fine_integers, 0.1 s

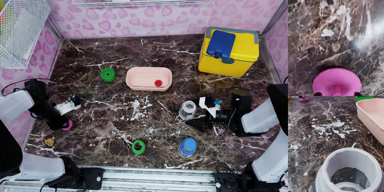R 257 -136 48, 22 95 -24, 97 -24 -5, 92. L 212 404 29, -1 0 -100, -70 -71 1, 33. Camera -4 -8 699, 46 9 -88, 4 -100 -8
25745,-13620,4847,-15958,-12032,-11941,9232,21154,40365,2941,29050,-11894,-205,3279

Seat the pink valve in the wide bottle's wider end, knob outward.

26616,-13566,4580,-16258,-12147,-12356,9280,21117,40557,2306,28993,-11978,-216,3234
